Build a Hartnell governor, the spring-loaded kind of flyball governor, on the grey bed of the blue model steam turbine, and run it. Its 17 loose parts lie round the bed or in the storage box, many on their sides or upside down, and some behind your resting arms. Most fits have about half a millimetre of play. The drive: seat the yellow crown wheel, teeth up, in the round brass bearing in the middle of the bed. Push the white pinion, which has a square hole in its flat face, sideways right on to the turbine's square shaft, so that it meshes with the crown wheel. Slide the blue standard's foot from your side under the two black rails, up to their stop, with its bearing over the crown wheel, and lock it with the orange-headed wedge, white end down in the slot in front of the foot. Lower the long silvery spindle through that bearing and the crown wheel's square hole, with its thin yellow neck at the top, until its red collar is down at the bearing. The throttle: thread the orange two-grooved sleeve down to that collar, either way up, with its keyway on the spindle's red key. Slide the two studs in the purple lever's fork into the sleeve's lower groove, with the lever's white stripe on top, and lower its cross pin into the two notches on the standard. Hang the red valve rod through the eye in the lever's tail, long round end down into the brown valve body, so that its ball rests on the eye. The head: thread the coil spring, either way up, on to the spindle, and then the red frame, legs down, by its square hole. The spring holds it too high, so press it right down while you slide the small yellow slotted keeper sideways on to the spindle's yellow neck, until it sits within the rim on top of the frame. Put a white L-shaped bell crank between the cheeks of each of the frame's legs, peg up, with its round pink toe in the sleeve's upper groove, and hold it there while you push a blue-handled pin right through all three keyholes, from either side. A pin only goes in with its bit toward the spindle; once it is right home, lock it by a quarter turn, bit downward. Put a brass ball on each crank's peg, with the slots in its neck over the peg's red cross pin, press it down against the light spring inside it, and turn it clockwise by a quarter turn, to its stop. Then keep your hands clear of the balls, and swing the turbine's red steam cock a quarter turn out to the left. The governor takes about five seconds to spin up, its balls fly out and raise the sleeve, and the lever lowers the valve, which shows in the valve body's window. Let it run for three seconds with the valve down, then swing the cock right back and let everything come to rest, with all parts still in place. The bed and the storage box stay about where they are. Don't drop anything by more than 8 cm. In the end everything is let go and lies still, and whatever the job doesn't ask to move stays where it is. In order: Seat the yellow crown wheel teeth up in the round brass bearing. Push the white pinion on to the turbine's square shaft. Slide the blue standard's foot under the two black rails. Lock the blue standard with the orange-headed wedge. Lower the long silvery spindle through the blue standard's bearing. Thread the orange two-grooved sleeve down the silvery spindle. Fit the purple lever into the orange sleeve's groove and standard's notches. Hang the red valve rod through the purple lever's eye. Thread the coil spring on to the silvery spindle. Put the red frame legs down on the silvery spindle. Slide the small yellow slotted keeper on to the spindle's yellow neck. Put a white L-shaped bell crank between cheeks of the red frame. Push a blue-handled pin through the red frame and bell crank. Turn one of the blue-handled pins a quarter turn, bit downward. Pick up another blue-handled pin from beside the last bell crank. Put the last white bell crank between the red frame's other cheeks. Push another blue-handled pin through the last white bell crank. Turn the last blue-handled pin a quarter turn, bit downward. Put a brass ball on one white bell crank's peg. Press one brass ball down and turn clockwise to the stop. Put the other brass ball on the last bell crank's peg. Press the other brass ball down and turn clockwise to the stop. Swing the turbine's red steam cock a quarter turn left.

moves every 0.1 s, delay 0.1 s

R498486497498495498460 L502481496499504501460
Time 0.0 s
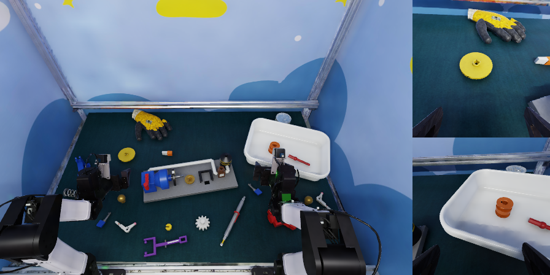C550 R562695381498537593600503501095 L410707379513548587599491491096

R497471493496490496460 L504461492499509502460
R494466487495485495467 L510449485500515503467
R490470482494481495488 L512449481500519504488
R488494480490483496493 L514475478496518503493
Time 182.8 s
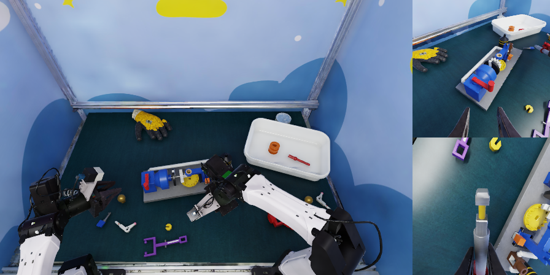C550 R504690335468594511447473580014 L429672342565539565571500430032

R463458520492514528490
R463458521492513528490
R463457524492512529490
R464457524492512529490
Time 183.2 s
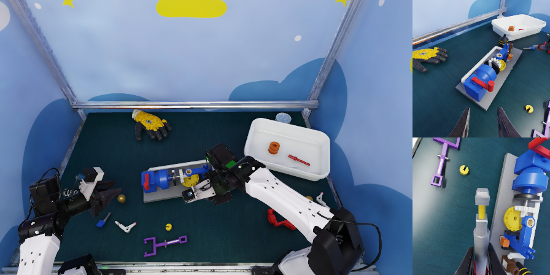C550 R497681340451587510465470589014 L429672342565539565571500430032

R465455526491511530490
R465453528491510531490
R466452530492508531490
R467452530492507532490
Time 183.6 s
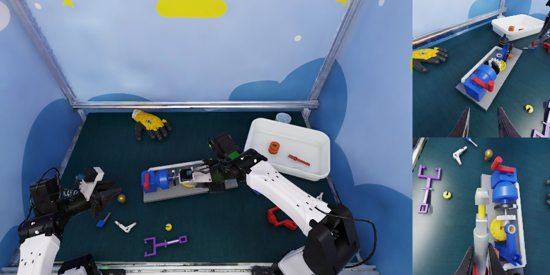C550 R491674347435575510484473595014 L429672342565539565571500430032

R469451531492505532490
R471451532492503533490
R475451534492501533490
R477451534493500533490
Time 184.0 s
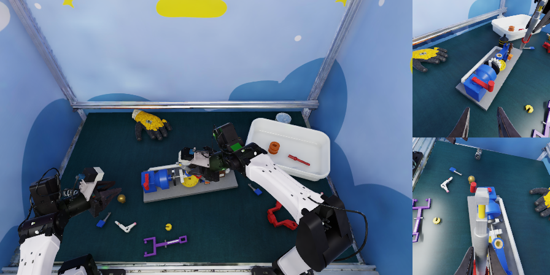C550 R485668356420559510499482598014 L429672342565539565571500430032

R482453533493497533490
R486454532494495533490
R490463526496493529490
R494472519498492524490
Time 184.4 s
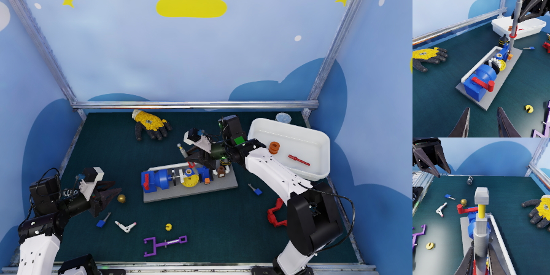C550 R483663367408539507506495600014 L429672342565539565571500430032

R495477510500492519490
R496483505501493515490
R497487503501493513490
R498490504501494511490
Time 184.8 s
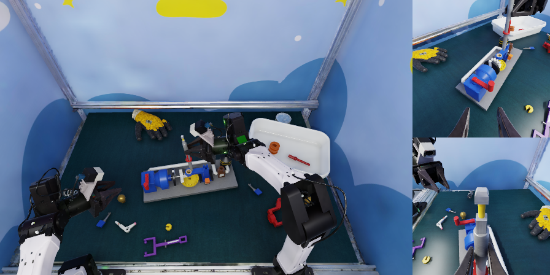C550 R482661371403525504504500600014 L429672342565539565571500430032

R499493504502495509490
R499496502502496507490
R498496501503496506490
R497497501503496505490
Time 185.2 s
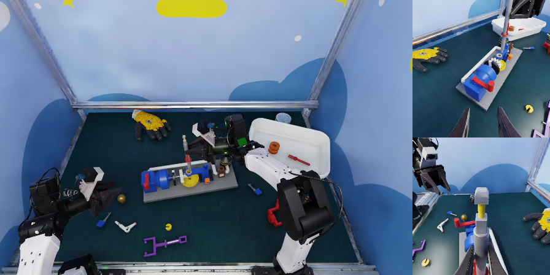C550 R482663372402521502502501600014 L429672342565539565571500430032

R498498501503497505490
R498499501503497504490
R498497500503497504490
R498493501503497504490
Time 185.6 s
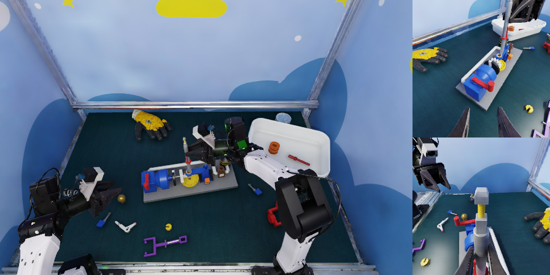C550 R482665372402520501501502600014 L429672342565539565571500430032

R498492501503497504490
R498491501503497504490
R498492501503497504490
R498492500503497504490
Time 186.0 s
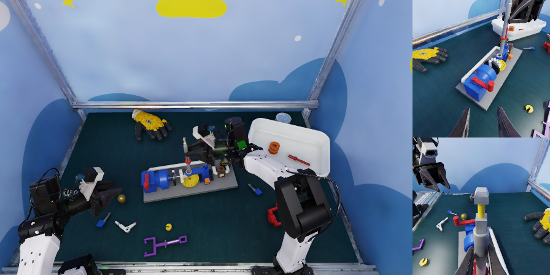C550 R482665372402519501501501600014 L429672342565539565571500430032

R499493500502498503490
R499494500
R500496501
R500497501
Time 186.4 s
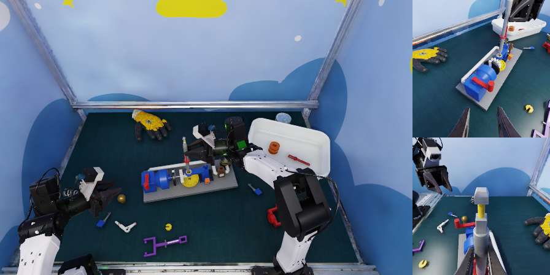C550 R482664372401517499499499600014 L429672342565539565571500430032

R500498501
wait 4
R501498502500503500490
R503498503499506501490
R503498503500506501490
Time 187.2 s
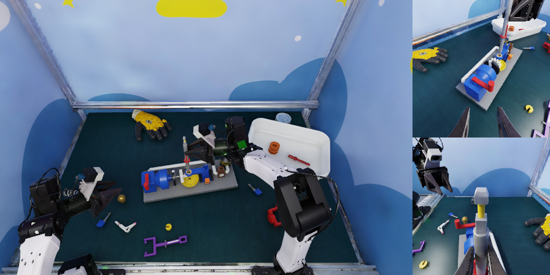C550 R482663372401516499499500600014 L429672342565539565571500430032

R503499502500505500490
R503496501501504500490
R502495501502503500490
R503495501502503500490
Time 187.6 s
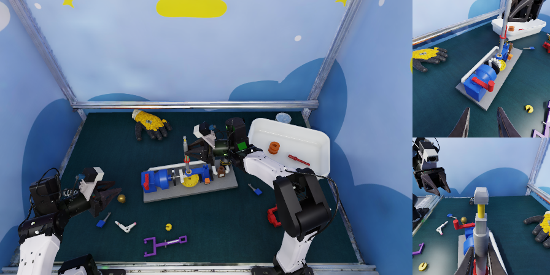C550 R482664373401516501501502600014 L429672342565539565571500430032

R503496500502503500490
R502496499
R502496499
R501496500
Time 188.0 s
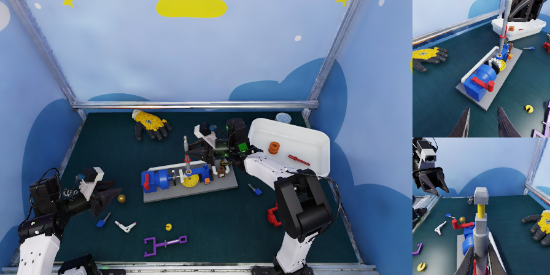C550 R482664373401516503504501600014 L429672342565539565571500430032

hold
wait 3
R500501499
R500502498
R500504499
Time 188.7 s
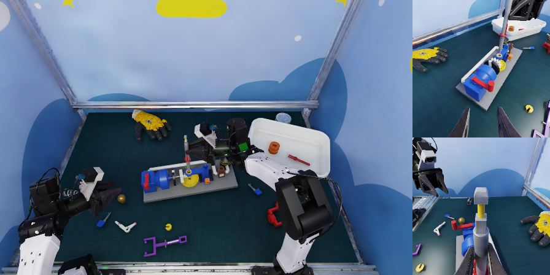C550 R483663373401516504504500600014 L429672342565539565571500430032

R499506499
R499506500
R499508500
R499510501
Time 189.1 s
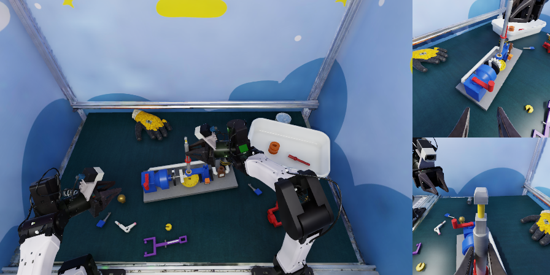C550 R483665372401516504504500600014 L429672342565539565571500430032

R499509501
R498509501
R498509502
R498510502
